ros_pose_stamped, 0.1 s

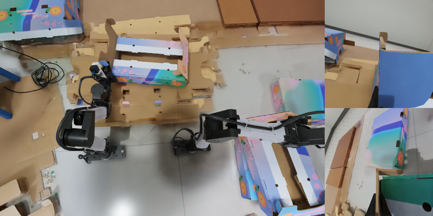R 34 -663 269, 51 -69 -51, -76 -9 -64, 3. L 406 179 234, 99 -10 13, -14 -96 26, 3. Camera -151 -29 1017, 36 -6 -93, -8 -100 3
right_pose: {position: {x: 0.0342, y: -0.6630, z: 0.2693}, orientation: {x: 0.549, y: -0.674, z: 0.493, w: 0.021}}
right_gripper: {position: 0.0030}
left_pose: {position: {x: 0.4065, y: 0.1791, z: 0.2335}, orientation: {x: 0.656, y: 0.052, z: 0.741, w: 0.137}}
left_gripper: {position: 0.0030}

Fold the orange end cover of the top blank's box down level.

right_pose: {position: {x: 0.0261, y: -0.6657, z: 0.2483}, orientation: {x: 0.529, y: -0.678, z: 0.508, w: -0.045}}
right_gripper: {position: 0.0000}
left_pose: {position: {x: 0.4063, y: 0.1806, z: 0.2353}, orientation: {x: 0.655, y: 0.056, z: 0.742, w: 0.132}}
left_gripper: {position: 0.0000}
